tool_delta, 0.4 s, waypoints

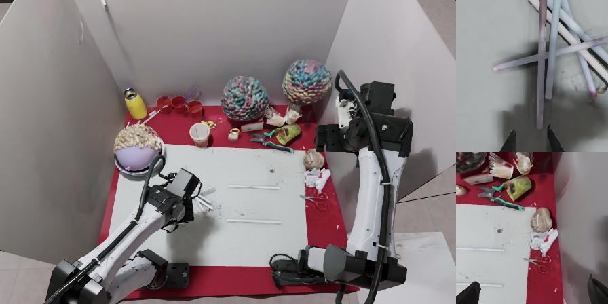R 273 624 385, 0 88 48, 100 0 0, 92. L -162 858 258, -6 98 20, 99 3 16, 24. Camera 931, -1 87 49, 100 1 0

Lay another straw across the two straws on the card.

R500500500 L483509537497491500499
